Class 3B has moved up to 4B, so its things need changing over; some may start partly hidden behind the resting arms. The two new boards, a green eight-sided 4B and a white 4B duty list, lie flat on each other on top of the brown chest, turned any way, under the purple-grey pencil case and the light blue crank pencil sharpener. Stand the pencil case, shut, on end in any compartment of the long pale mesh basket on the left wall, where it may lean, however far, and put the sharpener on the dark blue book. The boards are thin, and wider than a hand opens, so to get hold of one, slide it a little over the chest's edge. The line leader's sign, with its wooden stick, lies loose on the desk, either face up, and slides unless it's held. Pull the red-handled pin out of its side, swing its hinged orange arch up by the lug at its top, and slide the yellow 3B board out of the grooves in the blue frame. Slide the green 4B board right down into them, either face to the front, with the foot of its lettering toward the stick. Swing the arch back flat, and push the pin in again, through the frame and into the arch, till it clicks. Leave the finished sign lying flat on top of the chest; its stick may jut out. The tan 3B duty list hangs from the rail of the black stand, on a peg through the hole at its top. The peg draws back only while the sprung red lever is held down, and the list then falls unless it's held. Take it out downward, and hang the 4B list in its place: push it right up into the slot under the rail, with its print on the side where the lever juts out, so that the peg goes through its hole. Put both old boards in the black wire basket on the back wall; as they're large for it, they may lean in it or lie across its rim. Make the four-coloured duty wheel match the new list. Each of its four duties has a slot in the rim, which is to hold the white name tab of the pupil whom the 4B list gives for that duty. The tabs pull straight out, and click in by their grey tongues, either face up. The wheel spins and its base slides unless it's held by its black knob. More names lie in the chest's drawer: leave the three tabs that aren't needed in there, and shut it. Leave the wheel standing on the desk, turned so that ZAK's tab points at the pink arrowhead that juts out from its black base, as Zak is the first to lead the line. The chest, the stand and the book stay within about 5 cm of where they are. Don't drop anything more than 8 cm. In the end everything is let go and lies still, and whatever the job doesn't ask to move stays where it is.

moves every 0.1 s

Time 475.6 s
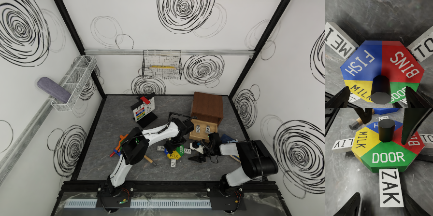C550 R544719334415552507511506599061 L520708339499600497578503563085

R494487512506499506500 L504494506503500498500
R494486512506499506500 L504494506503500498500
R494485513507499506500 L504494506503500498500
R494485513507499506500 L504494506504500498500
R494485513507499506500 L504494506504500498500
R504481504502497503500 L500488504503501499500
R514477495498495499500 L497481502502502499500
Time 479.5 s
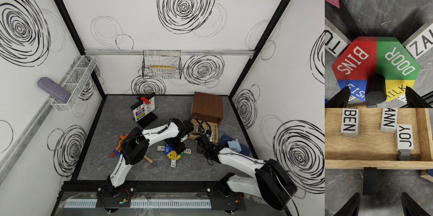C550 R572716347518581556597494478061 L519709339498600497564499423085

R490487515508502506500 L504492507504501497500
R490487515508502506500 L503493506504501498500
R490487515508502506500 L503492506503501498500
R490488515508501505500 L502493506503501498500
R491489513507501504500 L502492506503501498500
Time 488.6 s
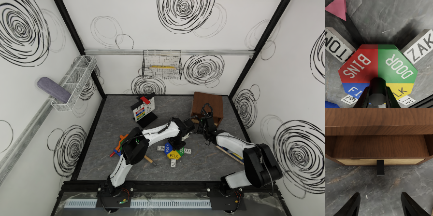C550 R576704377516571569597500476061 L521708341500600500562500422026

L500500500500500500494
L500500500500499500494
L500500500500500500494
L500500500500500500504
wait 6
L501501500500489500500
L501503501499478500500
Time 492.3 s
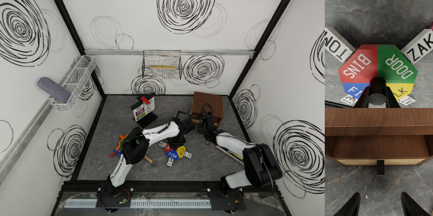C550 R575704377516571569597500477061 L522708341500600500593500537026

L499503500
L499502500
L499502499
L499502499
L499502499
L499502499
L499503499499504501500
L499502499499508501500
L499502499499508501500
L499502500499506500500
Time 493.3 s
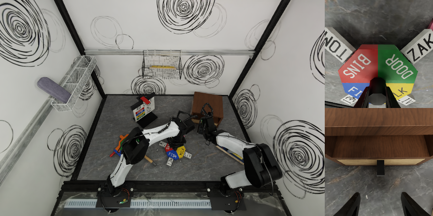C550 R575704377516571569597500477061 L522708341500600500594500534026

L500502500500504500500
L500502499500503500500
L500502498499503500500
L499502499499503501500
L499502499499503501500
L499502499
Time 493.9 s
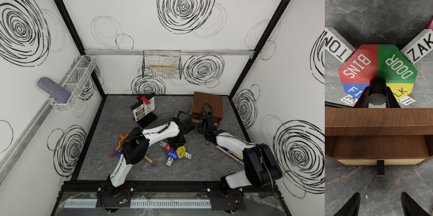C550 R575704377516571569597500477061 L522708341500600500594500533026

L500502499
L500502500
L500502499
L500502500
L500502499
L500502499
L500502499
L500502500
L500502500
L500502499
L500502499
L500502499
L500502500
L500502500
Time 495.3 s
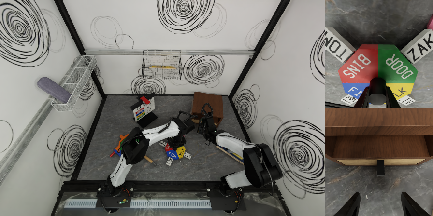C550 R575704377516571569597500477061 L522708341500600500595500532026

L500502500
L500502499
L500502499
R500500500499500500494 L500502499500501500535
R500500500499500500494 L500502500500500500535
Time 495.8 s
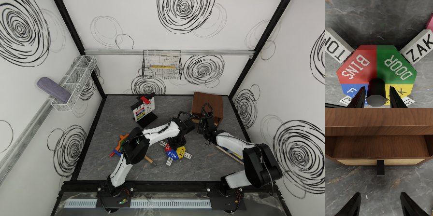C550 R576704377516571569597500477057 L522709342501600500595499531049

R500500500500500500488 L499501499499500500521
R499499500500500500491 L497497498
R499499500500500500495 L497495497
L496495496
L496495496
L496495496
L496487496
L495480496
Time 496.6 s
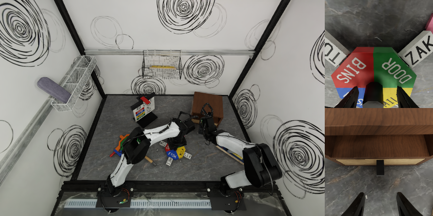C550 R576704377516571569597500477047 L523709342501600501595499531059

L495472497
L496467497
L495458497
L492453496
R480500491494493498500 L473456502501500499500
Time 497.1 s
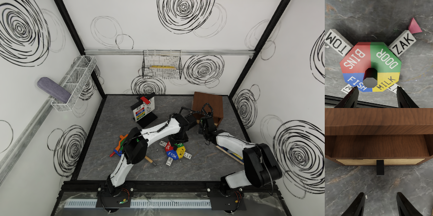C550 R575704377516571568597500477047 L524699344503600502595496531059

R459501482489486496500 L453464507503500498500
R441498477487480496500 L434470514506499496500
R436497476487479495500 L432465522511499491500
R439499474486479495500 L436464526517500489500
R439501473485479494500 L438469526519502489500
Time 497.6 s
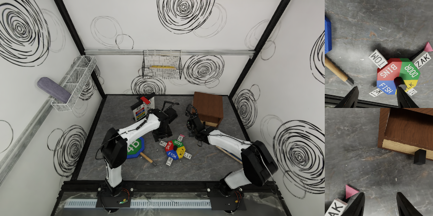C550 R552702370503579561600493503047 L499692350508599508593490535059

R440501471485480494500 L439473526521502491500
R439501470485480493500 L438475528523501493500
R440502468485480493500 L437475529527500495500
R441502467485480493500 L437474530529500496500
R442504465485480494500 L437473532531499498500
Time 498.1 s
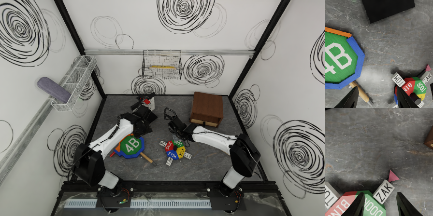C550 R524701361494587549594489532047 L471689358514594531590475536059

R443505464486481494500 L437471534533498500500
R443507462487480494500 L437470535534497503500
R443509461487480494500 L436469535535496506500
R444511460487480495500 L436466536536495508500
R445512459488480496500 L435464536536494509500
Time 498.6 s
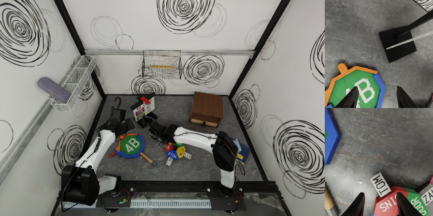C550 R498703349487593535583490555047 L444686368505579561587467537059

R447513457488480497500 L436469531532494510500
R447514455488479498500 L437474526529494510500
R447514455488479499500 L461475518522498508500
R448515455489479500500 L484472514517501506500
R467511467491484499500 L501470512514504504500
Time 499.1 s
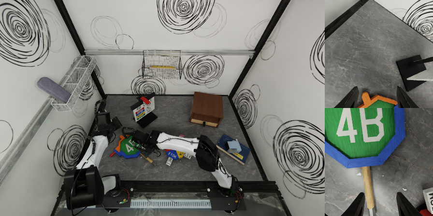C550 R475708335479595521567498574047 L423686374490566575586467540059

R486508479493490498500 L504473508511504502500
R500504490495495498500 L504477505509503501500
R503502495497497498500 L503479504508503501500
R502501496497498499500 L503479504508503501500
R502501497497498499500 L503479503508503501500
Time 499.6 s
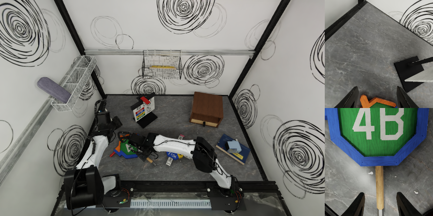C550 R473709332479596518563499578047 L424685375491564576586467538059

R502501497497498499500 L503480503508502501500
R502501497498498499500 L503480503508502501500
R502501498 L502480503507502501500
R502501498 L502481502507502501500
R502501497 L502481502507502501500
R502501497 L502481502507502501500
R501501497497499499500 L502481502507502501500
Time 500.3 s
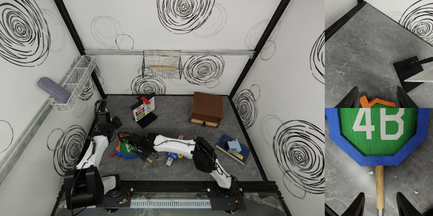C550 R473709332479596518562499578047 L424684375491564577587467537059

R501501497497499499500 L502481502507502501500
R501501497498499499500 L502483502506501500500
R501501498 L502487502505501500500
R501502498 L501493502
R501502497497499499500 L501496501
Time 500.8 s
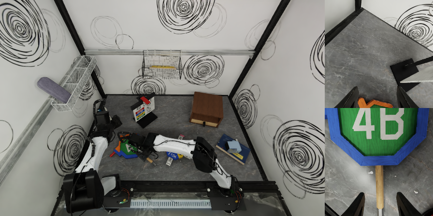C550 R473709332479596518562499578047 L424681376492560580587466534059

R501502497497499499500 L501497501
R501502497497499499500 L500497501
R501501497 L500497501
R501501498 L500497501
R501502498 L501497501
R501503499 L500497501
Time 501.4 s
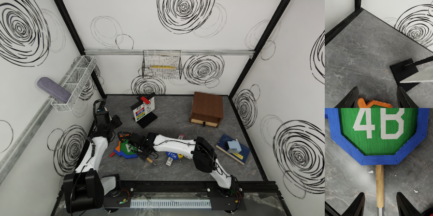C550 R473708331480596517562499578047 L424681376492559580587465534059

R501503499 L500497501
R500511499 L500497500
R498519500 L500497501
R497525500 L500497501
R497528500 L500497500
R499526500 L500498500
R499522500 L500498500
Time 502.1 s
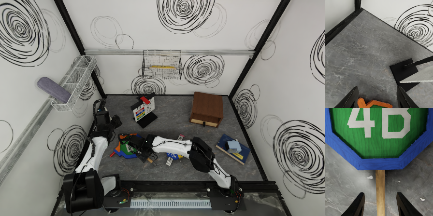C550 R472715332481597517562499578047 L424681376492559580587465534059

R499518500 L500498501
R499517499 L500498500
R500515499 L500498500
R501516499
R501517499 L500498500
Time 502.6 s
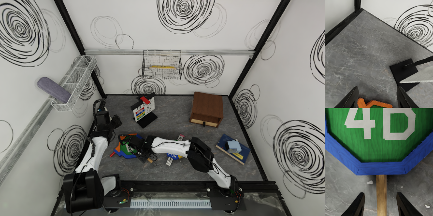C550 R471718332480596517562499578047 L424680376492559580587465534059

R502517499
R502515498
R502512498 L501498500
R502510498 L501498500
R502509498
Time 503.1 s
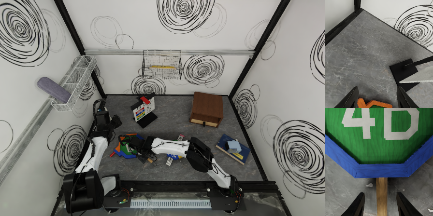C550 R471719332479596517562499578047 L424680376492559580587465534059

R503510498
R503510498
R503510498
R503509498
R503510498
R503510498
R503510498
R503510498
R503509498
R503509498
R502505499
R501503500
hold
R501502500
R501502500
R501502500
R501502500
R501502500
R501502500
R501502500
hold
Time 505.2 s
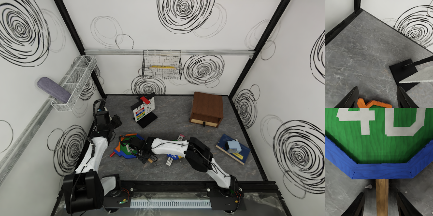C550 R472721332480597516562500579047 L424680376492559581587465534059

hold
hold
hold
hold
R500500500500500500460
R500500500500500500460
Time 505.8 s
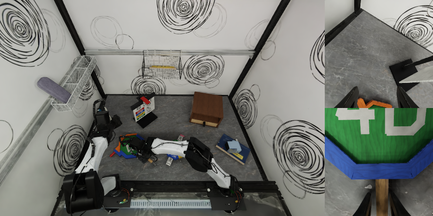C550 R472722332480597516562500579021 L424680376492559581587465534059

R500500500500500500475
R500500499500500500486
R500500499500500500485
R500500499500500500485
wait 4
R499488500501501501490
R498477501501501502490
R496466502501501503490
R495455502502501504490
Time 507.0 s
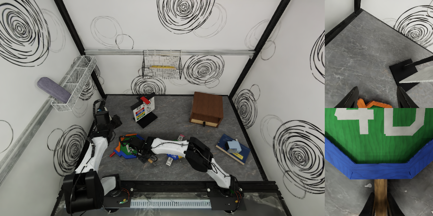C550 R472721331482597515562500579016 L424680376492559581587465534059

R496445504503501505490
R495438506505502507490
R514432510508508505490
R533426514511513502490
R551425521513518500490
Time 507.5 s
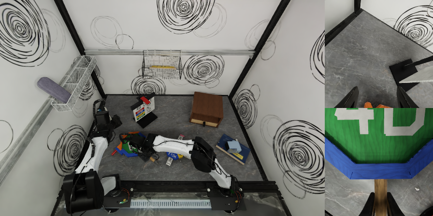C550 R478710331486598517565496576016 L424680376492559581587465534059

R563432527513522499490
R568443535512525498490
R569451539512526498490
R566454543512527499490
R565453545512527501490
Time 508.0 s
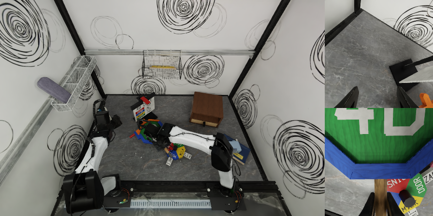C550 R503697343499597526583486555016 L424680376492559581587465534059

R562451548511528503490
R561451550511529504490
R560453550510530505490
R559453550510530505490
R557451550510531507490
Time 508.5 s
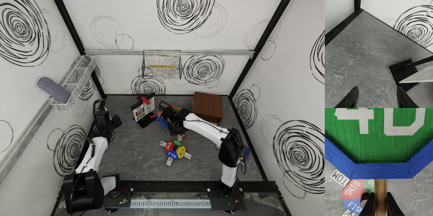C550 R527690361508596527597486521016 L424680376492559581587465534059

R555448551511532508490
R556450549510534508490
R557456546507535507490
R557466543504537506490
R556477539500538506490
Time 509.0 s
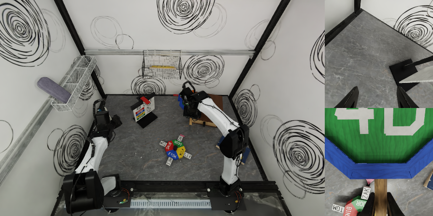C550 R549678382513595528597494476016 L424680376492559581587465534059

R552485535499537506490
R548487533500535507490
R536494522501529505490
R526500513501523504490
R514506502501514502490
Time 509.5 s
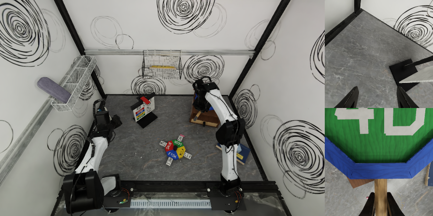C550 R566681394516597518581498441016 L424680376492559581587465534059

R505508500502508501490
R501502501503504501490
R501490504506503501490
R501483502506502501490
R501483501506502500490
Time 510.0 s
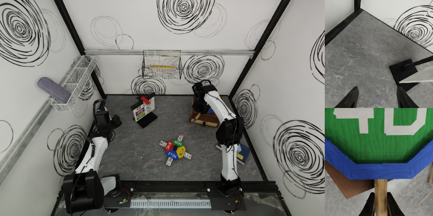C550 R566687393515598515579497438016 L424680376492559581587465534059

R501483501506502500490
R502482500505502500490
R503482499505502499490
R503482499505502499490
R502482499505502499490
R503482499505502499490
R503482499505502499490
R504482499505502499490
R504482499505502499490
R504482499505502499490
R503482499505502499490
R503482499505502499490
R503482499505502499490
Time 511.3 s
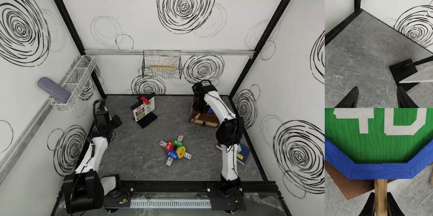C550 R566687394515598515578498438016 L424680376492559581587465534059

R504482499505502499490
R504482499505501499490
R504482499504501499490
R504483499504501499490
R504484500504501499490
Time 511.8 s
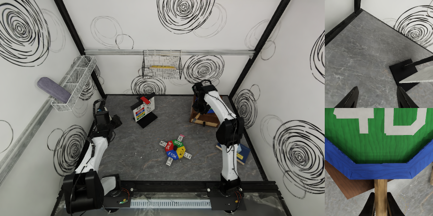C550 R566687394515598515578498437016 L424680376492559581587465534059

R503483500505501499490
R503483500505501499490
R503483500505501499490
R503490501504501500490
R502494501503501500490
R501499501
R500502503
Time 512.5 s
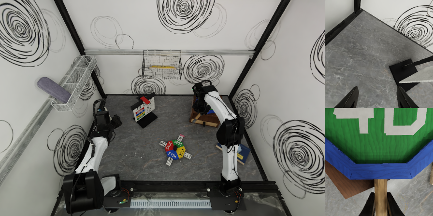C550 R566687393515598515578498437016 L424680376492559581587465534059

R500503504
R500504503
R500506502
R501507501
R501507501
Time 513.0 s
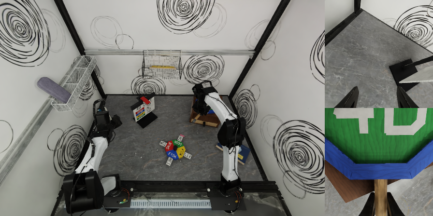C550 R566688394515597518577500437016 L424680376492559581587465534059

R500507501
R500507500
R500507500
R500507501
R500507500
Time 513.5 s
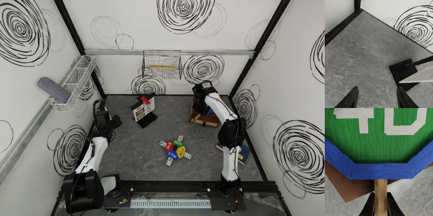C550 R566688394515597519577501437016 L424680376492559581587465534059

R500507500
R500507501
R500507501
R501507500
R500506500
R500507501
R500506500
R501507501
R500507500
R500507500
R500507500
R500507501
R500507500
R500506500
R500507500
R500506500
R500506501
R500506500
R500506501
R500507500
R500501500498500499530
R500496500498500499530
R501496500498500499525
R501499500
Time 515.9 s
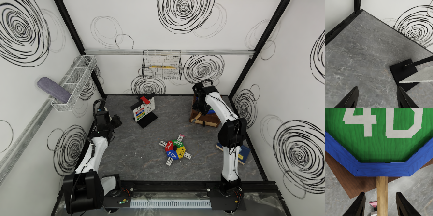C550 R566686394514597521577502437045 L424680376492559581587465534059

R500487497501500500500
R498471495505500501500
R497453495510500502500
R496438494514500503500
R495431493516499503500
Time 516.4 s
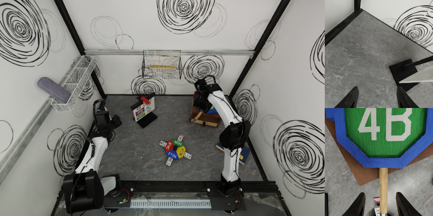C550 R565674394512595530577510437046 L424680376492559581587465534059

R496434492515500503500
R498458493509500501500
R500481494503500500500
R500497495
R500501496
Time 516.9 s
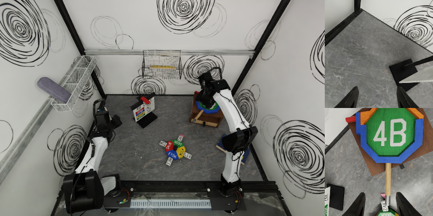C550 R564660393509591541577520439046 L424680376492559581587465534059

R499501497
hold
hold
hold
hold
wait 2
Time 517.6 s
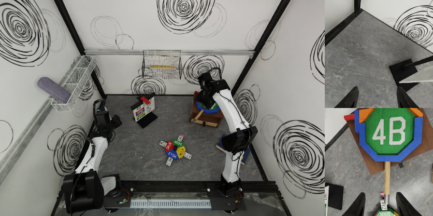C550 R564660392510591540577519439046 L424680376492559581587465534059

hold
hold
hold
hold
R500502502
R500502502
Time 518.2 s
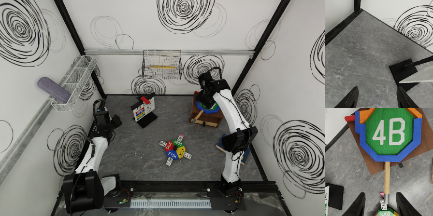C550 R564659392510591541577519439046 L424680376492559581587465534059

R500502501
R500503501
R500503501
R500503501
R500503501
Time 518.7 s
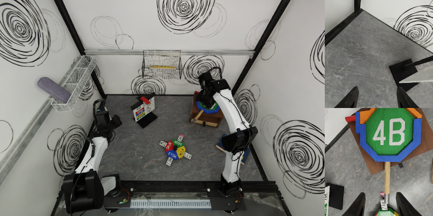C550 R564659392510591541577519439046 L424680376492559581587465534059

R500503501
R500504501
R500503501
R500503501
R500504501
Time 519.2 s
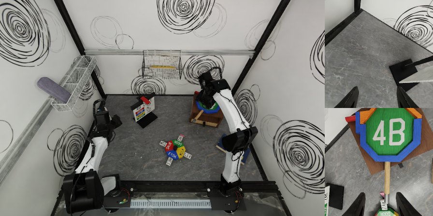C550 R564659392510591541577519439046 L424680376492559581587465534059

done
